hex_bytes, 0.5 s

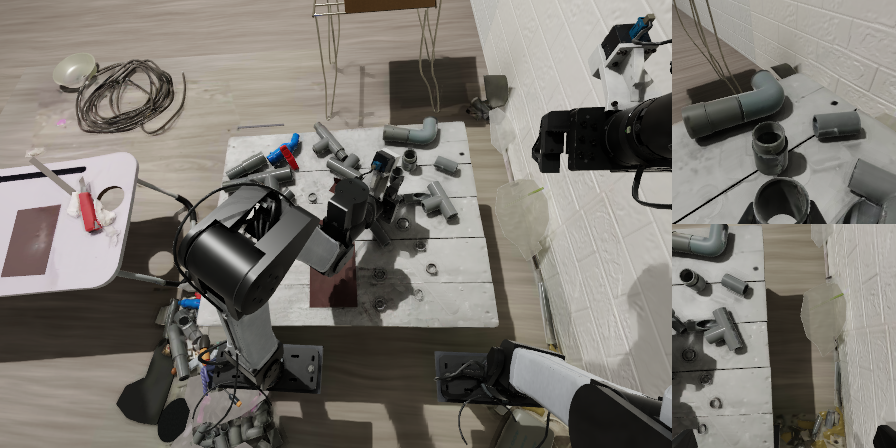R 267 395 260, 1 89 45, 100 1 -5, 95. L 53 630 376, 58 30 76, 80 0 -60, 25. Camera 700, -10 91 40, 99 11 0

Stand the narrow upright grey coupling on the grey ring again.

8008008008008008000008E27B87D18568E27DFC42
